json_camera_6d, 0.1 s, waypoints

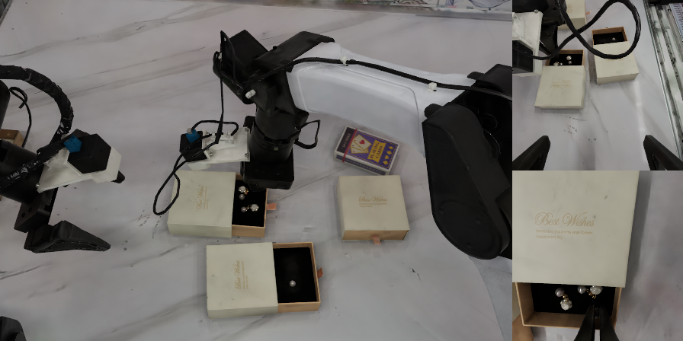R 2 18 785, -17 55 82, 0 -83 56, 7. L -183 47 658, 73 39 56, -5 84 -53, 92. Camera 707, 1 -55 -83
{"right": {"position": [0.002, 0.018, 0.785], "rotation": [-0.985, -0.098, -0.145, 0.000, -0.829, 0.559], "gripper": 0.007}, "left": {"position": [-0.183, 0.047, 0.658], "rotation": [0.680, -0.366, -0.636, -0.046, 0.844, -0.535], "gripper": 0.092}}

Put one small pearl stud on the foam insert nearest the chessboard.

{"right": {"position": [0.003, 0.024, 0.788], "rotation": [-0.986, -0.095, -0.140, 0.000, -0.827, 0.563], "gripper": 0.020}, "left": {"position": [-0.184, 0.047, 0.658], "rotation": [0.680, -0.362, -0.637, -0.050, 0.845, -0.533], "gripper": 0.094}}
